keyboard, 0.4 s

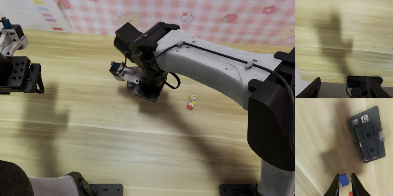R 7 568 245, -2 100 2, 38 -2 92, 22. L -285 432 194, -1 100 0, 100 1 0, 76. Camera 622, 0 93 37, 100 0 0

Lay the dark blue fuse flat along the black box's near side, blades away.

R> a4 f23 x5
